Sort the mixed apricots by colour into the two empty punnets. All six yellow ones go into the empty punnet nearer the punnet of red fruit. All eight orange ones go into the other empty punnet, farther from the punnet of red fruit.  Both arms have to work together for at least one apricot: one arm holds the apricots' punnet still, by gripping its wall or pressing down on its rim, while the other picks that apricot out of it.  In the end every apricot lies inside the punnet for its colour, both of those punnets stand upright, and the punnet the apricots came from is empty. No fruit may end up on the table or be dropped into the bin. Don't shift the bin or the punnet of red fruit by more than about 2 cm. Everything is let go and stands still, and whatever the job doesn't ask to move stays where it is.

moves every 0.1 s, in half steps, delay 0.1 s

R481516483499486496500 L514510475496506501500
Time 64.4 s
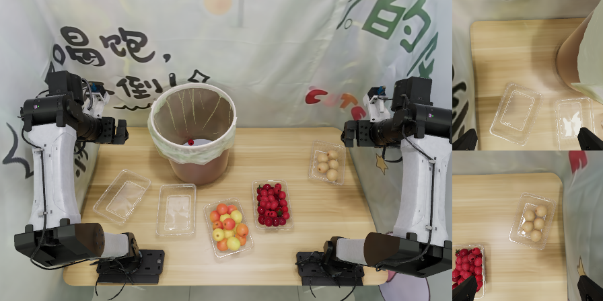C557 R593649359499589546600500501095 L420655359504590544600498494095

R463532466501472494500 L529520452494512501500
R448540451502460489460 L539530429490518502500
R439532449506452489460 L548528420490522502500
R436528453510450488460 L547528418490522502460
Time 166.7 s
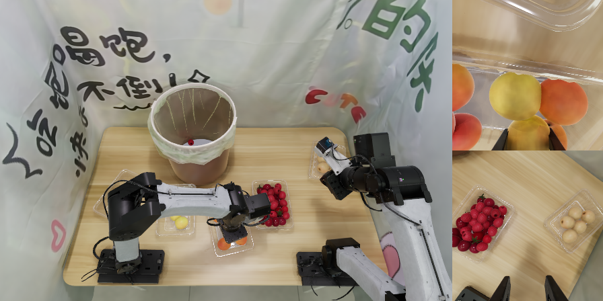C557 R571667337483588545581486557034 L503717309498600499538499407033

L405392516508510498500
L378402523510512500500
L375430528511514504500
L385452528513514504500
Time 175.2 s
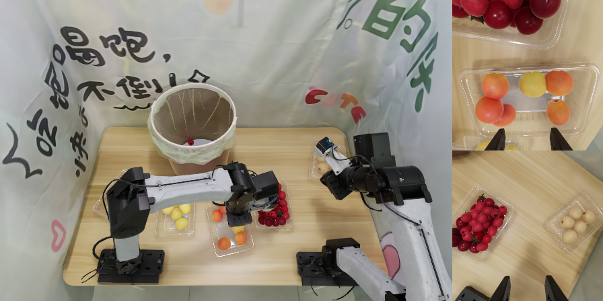C557 R571667337483588545581486557034 L508704316501600501517500402043

L512500489
L504498491
L501498494
L501498494
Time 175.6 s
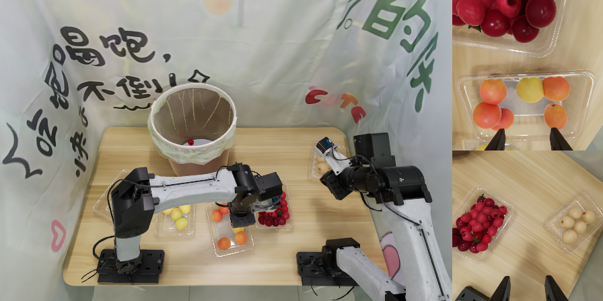C557 R571667337483588545581486557034 L510704316501600500517500402043

L501498494
L501498494
L501498494
L499498496
hold
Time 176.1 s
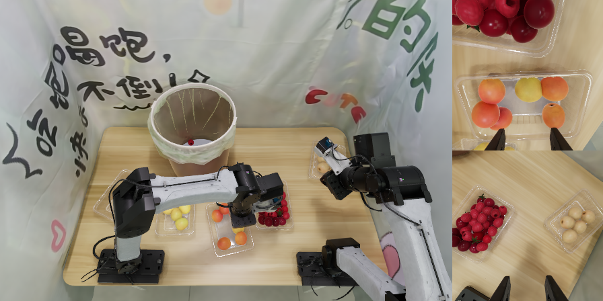C557 R571667337483588545581486557034 L510704315500600500518500402043

hold
hold
hold
hold
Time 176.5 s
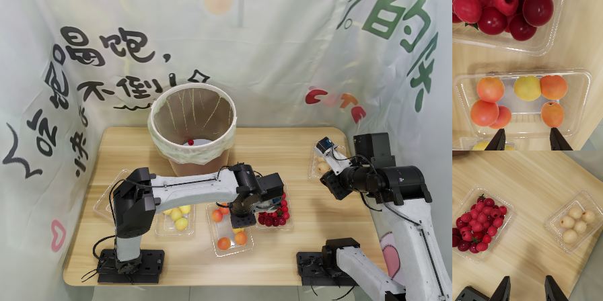C557 R571667337483588545581486557034 L510704315499600499518499402043

L498526500
L494552499
L492578500
L494588501
L505582503
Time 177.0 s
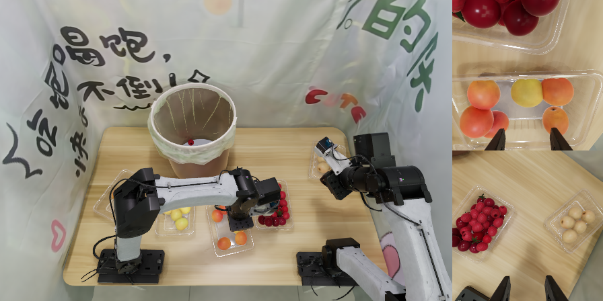C557 R571667337483588545581486557034 L508711314497600499518499402043

L511574506
L511558506501500494500
L511544504501500494500
L507528505501500496495
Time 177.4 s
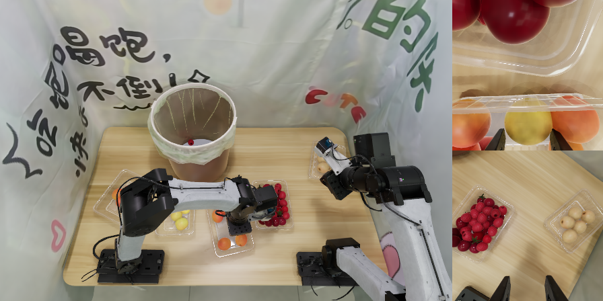C557 R571667337483588545581486557034 L508721314497600499518499402043

L501518504502500498495
L498512502502500498492
L496510501500500500492
L492510502500500500492
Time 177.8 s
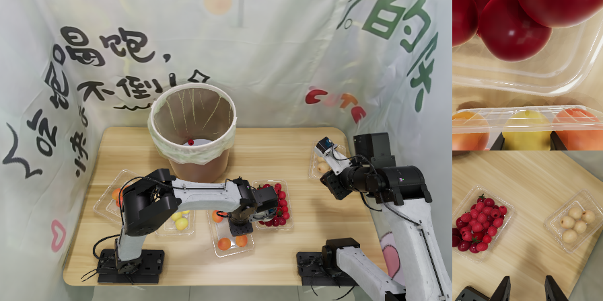C557 R571667337483588545581486557034 L510723315499600499518499402035

L492510502500500500492
L492508500500500500495
L492508500500500500495
L493494503500500500506
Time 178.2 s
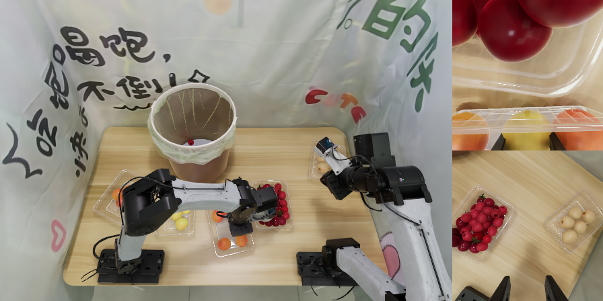C557 R571667337483588545581486557034 L510723315500600499518499402035

L493480505
L491438504
L486396503
L466378504500502500500
L444380507502504498500
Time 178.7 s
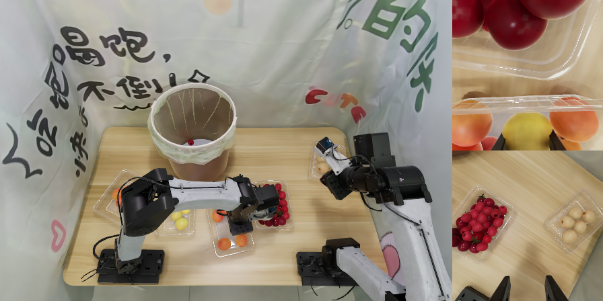C557 R571667337483588545581486557034 L509718315498600499518499402035

L402392507500508500500
L375402508498512502500
L371430505499512504500
L380454503499514504500
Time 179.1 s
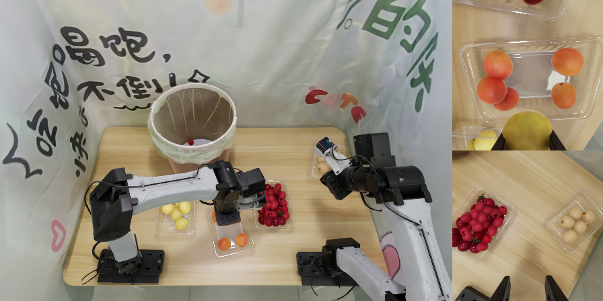C557 R571667337483588545581486557034 L497701317501600500517500401035

L394486498499514504500
L400504501499514504500
L405510502498514502500
L409510505500514500500
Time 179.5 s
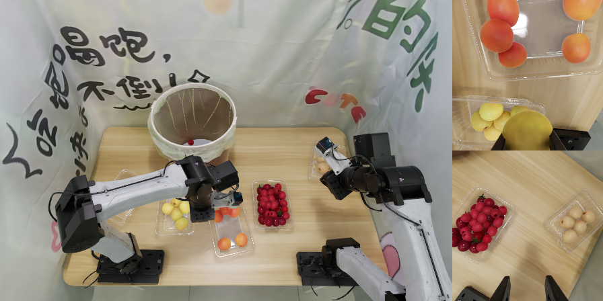C557 R571667337483588545581486557034 L480699317499600499514499401035

L411508505502514498500
L416510506504516497500
L444504505503514495500
L452504505504514497500
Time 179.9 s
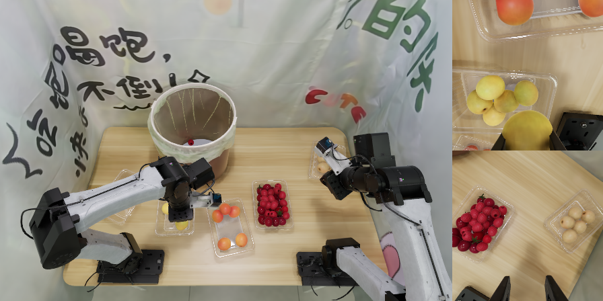C557 R571667337483588545581486557034 L466702318498600498511498401035

L456504506504512497500
L450508506502510498500
L460504504504510497500
L468502502504510497500
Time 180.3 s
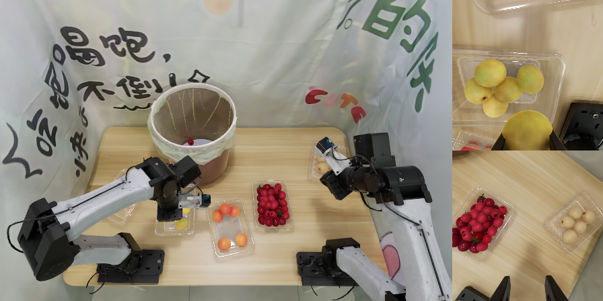C557 R571667337483588545581486557034 L459703318498600498508498400035

L474500501504510497500
L474500503502506498500
L476500503502506498500
L478502500502506500500
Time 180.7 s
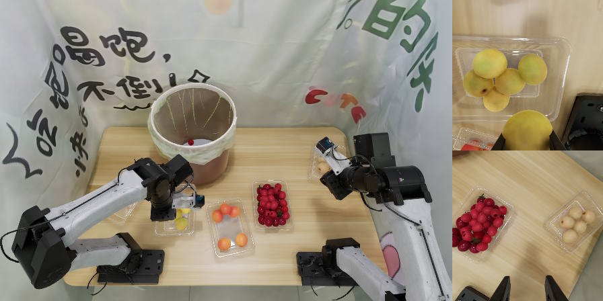C557 R571667337483588545581486557034 L455704319499600498506498400035

L477502498502506500500
L477502498502506500500
L482500499
L488498500
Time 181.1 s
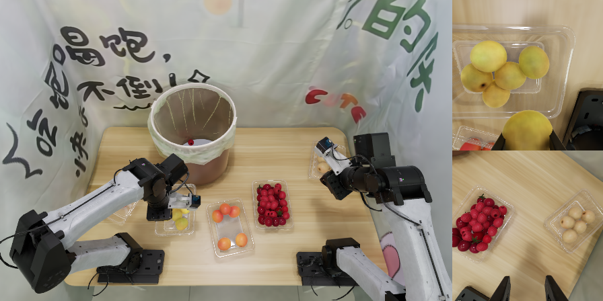C557 R571667337483588545581486557034 L452704319499600498505498400035

L492498500
L492498500
L492498500
L494498499
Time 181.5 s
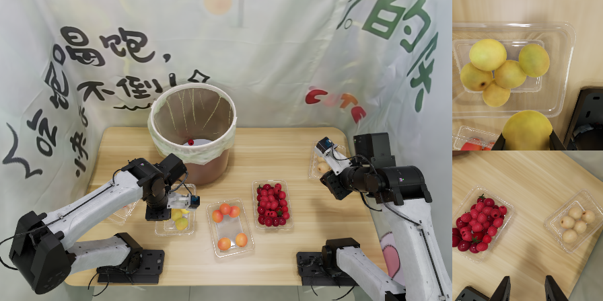C557 R571667337483588545581486557034 L451705319499600498503498400035

L494496499
L496498499
L496500499
L496500499
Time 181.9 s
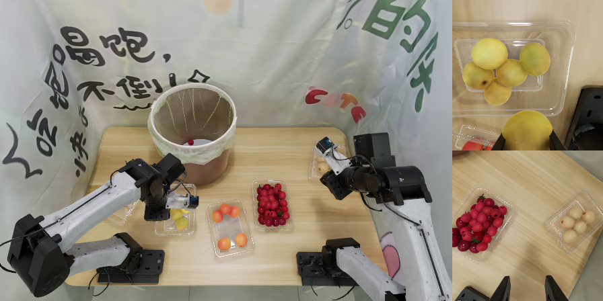C557 R571667337483588545581486557034 L451704319500600499503499400035

L498500498
hold
hold
hold
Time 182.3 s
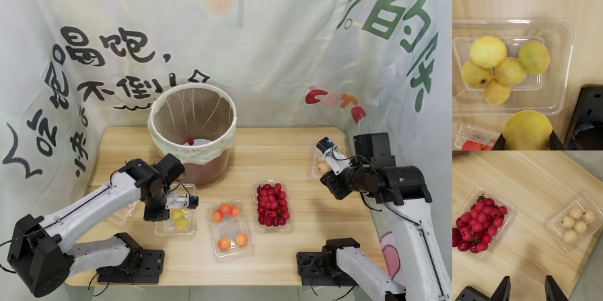C557 R571667337483588545581486557034 L451704319499600499503499400035

hold
L500526498
L499554496
L502574498
L510578508505500495500
L516560519509498492500
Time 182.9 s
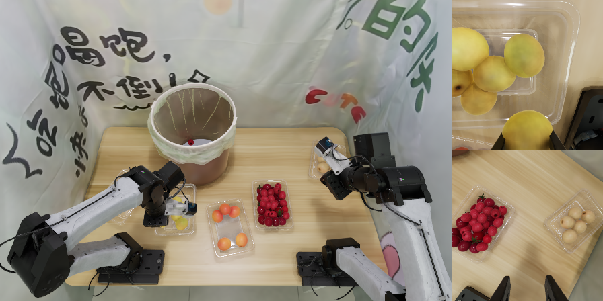C557 R571667337483588545581486557034 L448713316496600495503495400035

L518544521509498492500
L518530521509498492500
L516528517507498495500
L512522512505498495514
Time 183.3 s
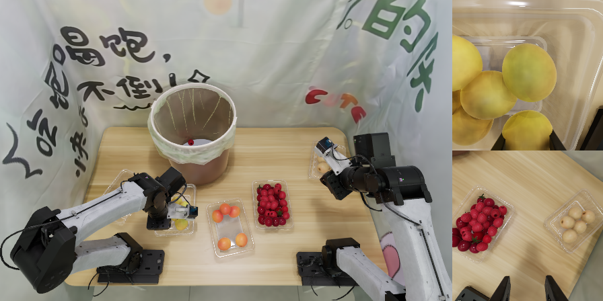C557 R571667337483588545581486557034 L449720317498600497503497400035

L510512510504498497509
L510506510
L508504509
L507502507
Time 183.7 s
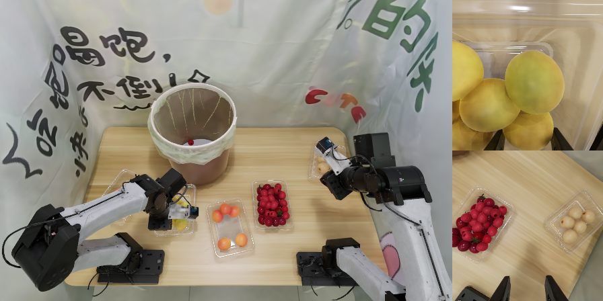C557 R571667337483588545581486557034 L449722318499600498503498400044

L507502505
L505502505
L509456502
L510408500
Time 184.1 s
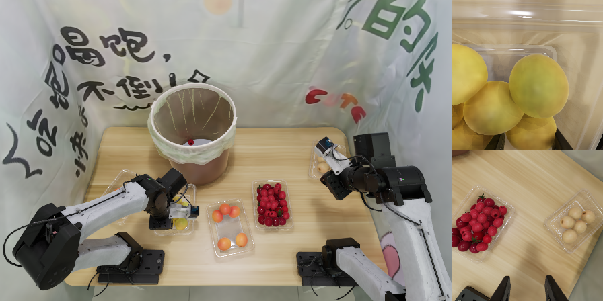C557 R571667337483588545581486557034 L450722318499600499504499400044

L532390496500508498500
L544400485500512500500
L564418463493520505500
L581424454491524508500
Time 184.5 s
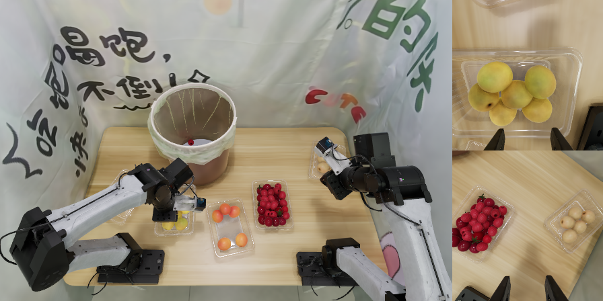C557 R571667337483588545581486557034 L458707320503600503497503400044

L585436463493520507500
L576452471495516505500
L564478473495512505500
L566494475497512505500
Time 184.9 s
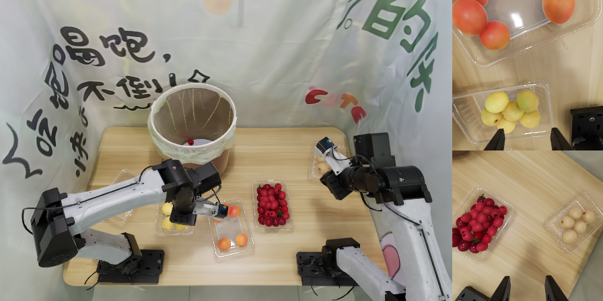C557 R571667337483588545581486557034 L473698315501600501482501402044

L573504476498514502500
L580508481498514500500
L586510483500516498500
L591510485501516496500
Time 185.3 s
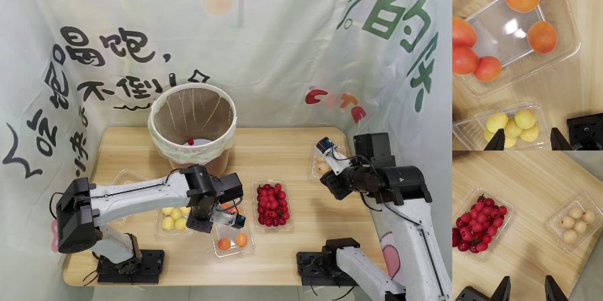C557 R571667337483588545581486557034 L485699311497600499473498404044

L591508485501516494500
L583506486501516494500
L564502492501512496500
L553502492499510496500
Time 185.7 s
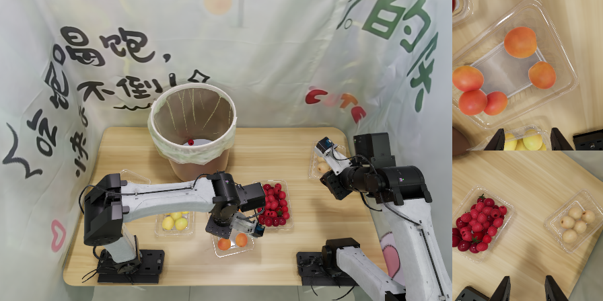C557 R571667337483588545581486557034 L498702308497600499464498407044

L544502494500510498500
L541502492500510498500
L535502493500510498500
L529500494500508498500
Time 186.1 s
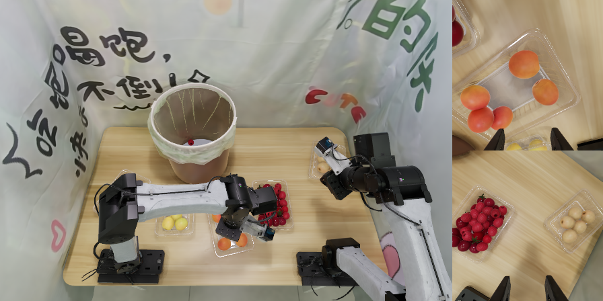C557 R571667337483588545581486557034 L504703307498600499461499408044

L526498495500508498500
L522498496500506498500
L522498496500506498500
L522500496
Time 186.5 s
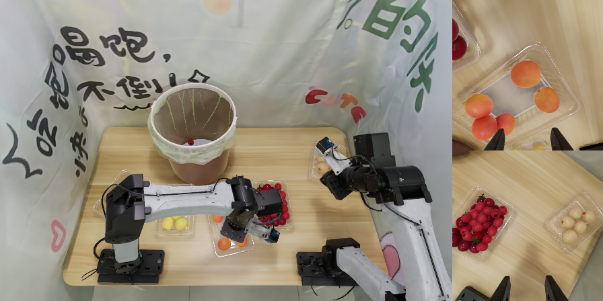C557 R571667337483588545581486557034 L507704307498600500460499409044

L522498496
L518498497
L512498498
L508496498
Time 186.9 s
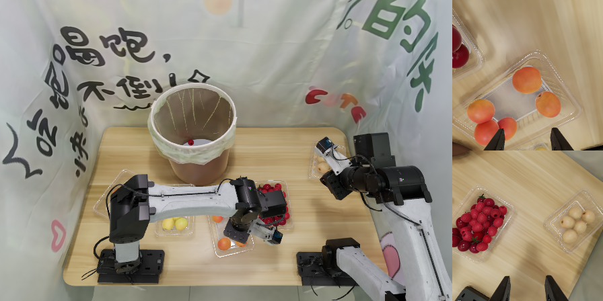C557 R571667337483588545581486557034 L509704306498600500459499409044

L508496498
L508496498
L508496498
L506498497
hold
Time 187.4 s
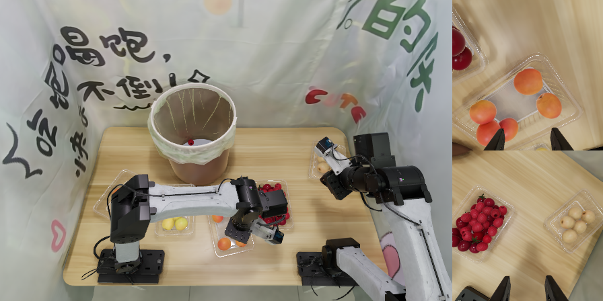C557 R571667337483588545581486557034 L510704307499600500458499409044

hold
hold
hold
hold
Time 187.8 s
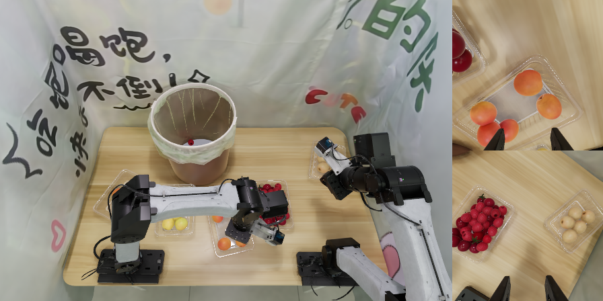C557 R571667337483588545581486557034 L510704306499600500458499409044

L501526496
L505552493
L505578493
L503592495
L506584499
L511574502501498494500
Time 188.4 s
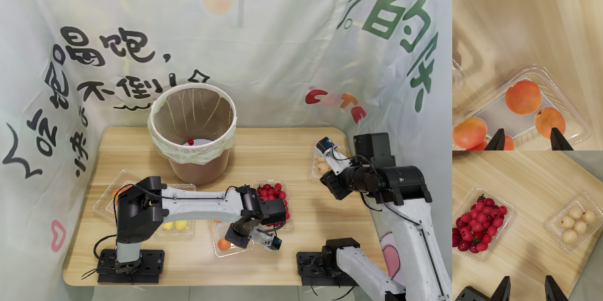C557 R571667337483588545581486557034 L509715305496600499457497410044

L513556502500498492500
L511544502501498494500
L508528500501498494495
L504518501499498496495
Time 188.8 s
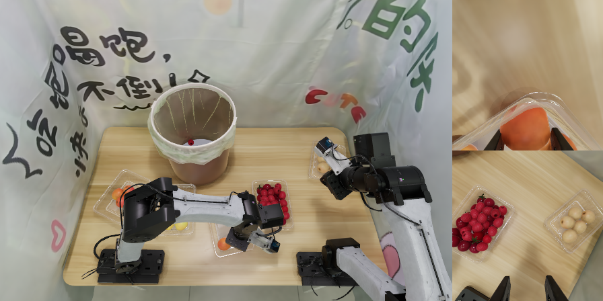C557 R571667337483588545581486557034 L511722305497600499457498410043

L500512500500498498492
L498510498500498500492
L496510499500498500492
L496510499500498500492
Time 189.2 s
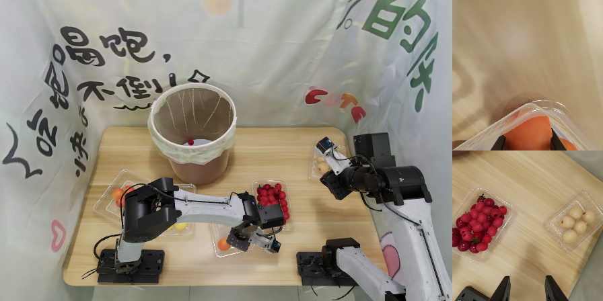C557 R571667337483588545581486557034 L511723306499600500457499410035

L496510499498498500495
L494508499498498500495
L496494501498498500506
L494480503
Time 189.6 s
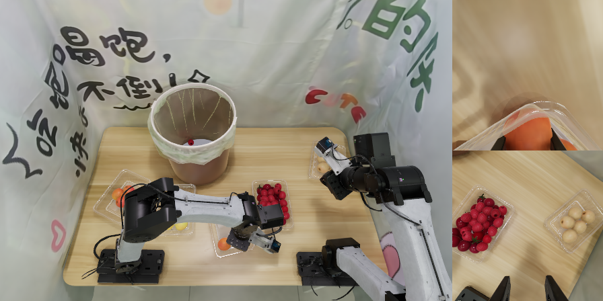C557 R571667337483588545581486557034 L511723306499600500457499410035

L493438503
L489396504
L469378508500496498500
L447378512499492496500
L404388521500486500500
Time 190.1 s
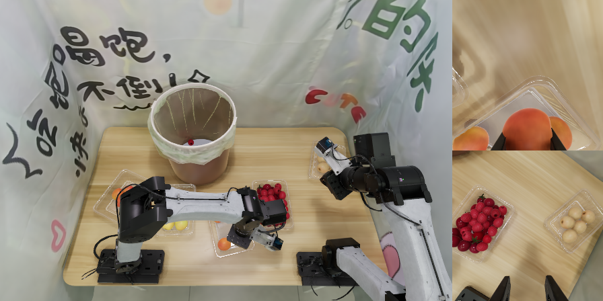C557 R571667337483588545581486557034 L511713306499600500457499410035

L379398527498482502500
L372426525499482504500
L382446521497484505500
L393472517497488505500
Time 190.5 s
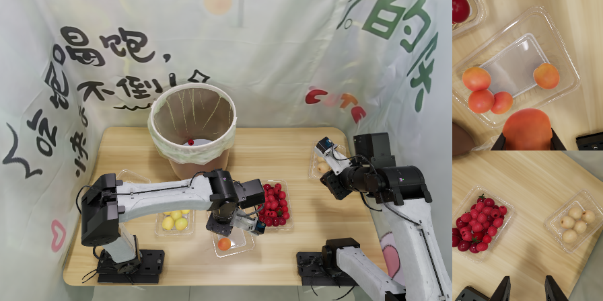C557 R571667337483588545581486557034 L496699310501600500466500406035

L399488515499490504500
L401494515498490502500
L405494516500492500500
L410494519500492498500
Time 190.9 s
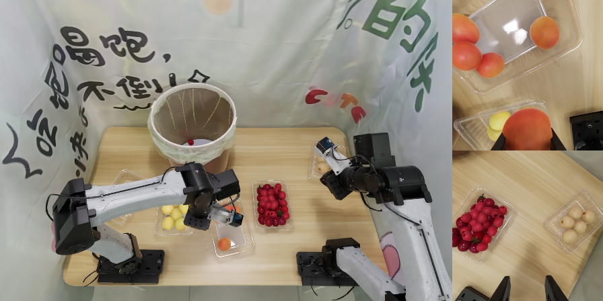C557 R571667337483588545581486557034 L480698313498600499473499404035

L410496519500492498500
L410496517500494500500
L409498515500494500500
L409498515500496500500
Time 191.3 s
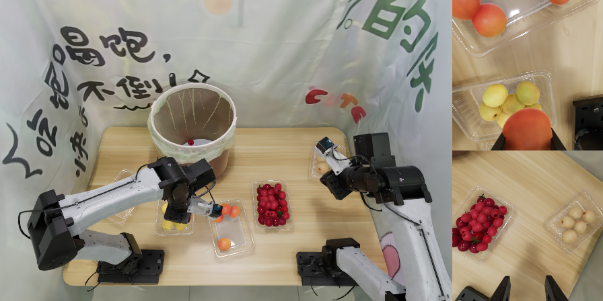C557 R571667337483588545581486557034 L466699317499600499481499402035

L407500514500496500500
L409500513500496500500
L409500512500498500500
L410502511500500500500
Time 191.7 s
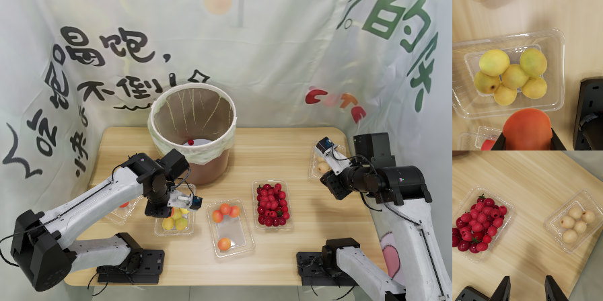C557 R571667337483588545581486557034 L452700321499600499490499401035

L410502511500500500500
L412502511498502500500
L414502510498502500500
L416502510498504500500
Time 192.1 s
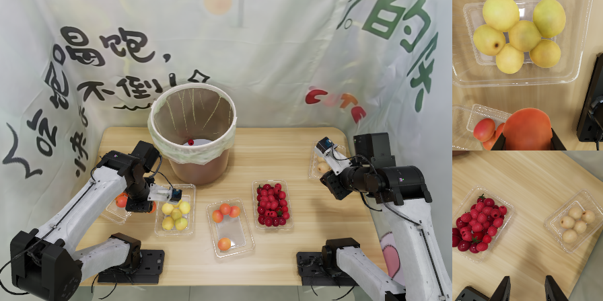C557 R571667337483588545581486557034 L437701325500600499498499400035

L416504510500504500500
L417506514500504500500
L418506516500504500500
L420506519502504500500
